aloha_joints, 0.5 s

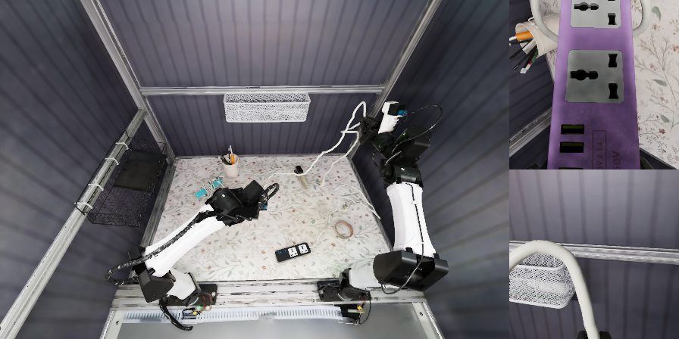R joints -15 85 94 -4 -29 4, 456 -345 506, 97 25 9, 25 -97 -3, 8. L joints -52 87 95 -80 -38 46, 270 129 282, 63 19 -75, -77 9 -63, 49. Camera -86 49 912, 63 -1 -78, -2 -100 -1
[-0.908, 1.523, 1.659, -1.395, -0.659, 0.798, 0.52, -0.268, 1.486, 1.644, -0.069, -0.515, 0.069, 0.08]

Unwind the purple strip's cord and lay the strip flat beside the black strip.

[-1.019, 1.272, 1.250, -0.906, -1.040, 0.283, 0.10, -0.468, 1.482, 1.398, -0.168, -0.560, -0.123, 0.00]
